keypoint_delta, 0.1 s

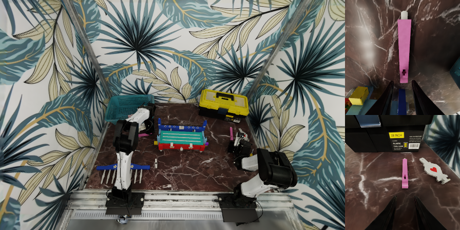R 442 855 454, 19 53 83, 98 0 -22, 38. L -138 859 534, 3 100 0, -16 0 99, 38. Camera 893, 2 78 63, 100 -2 0

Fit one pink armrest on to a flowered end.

R500500500496500501504500499 L502512502500499506500500497
